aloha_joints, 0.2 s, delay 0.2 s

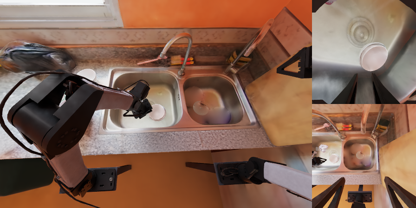R joints -14 75 99 -84 -6 -11, 273 -353 515, 50 0 -87, 0 -100 0, 92. L joints -32 118 57 -11 11 -60, 311 85 132, 14 -30 -94, 41 -85 33, 33. Camera 62 56 748, 44 -4 -90, -4 -100 2
[-0.559, 2.065, 0.994, -0.196, 0.193, -1.042, 0.36, -0.240, 1.316, 1.735, -1.469, -0.106, -0.199, 1.00]

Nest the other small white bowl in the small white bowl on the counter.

[-0.562, 2.068, 0.993, -0.180, 0.207, -1.031, 0.37, -0.240, 1.316, 1.735, -1.469, -0.106, -0.199, 1.00]
